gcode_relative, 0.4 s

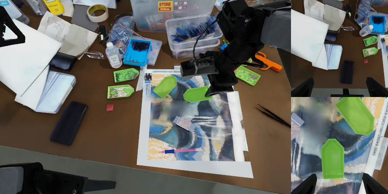R 358 -103 57, -5 32 -95, 95 30 5, 78. L 275 356 294, 44 0 -90, 1 -100 0, 92. Camera 60 -5 540, 42 14 -90, 16 -98 -8

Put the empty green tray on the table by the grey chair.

T1 G91 G1 X0.9 Y0.9 Z-1.6 A0.0 B-0.5 C0.0 S78.1
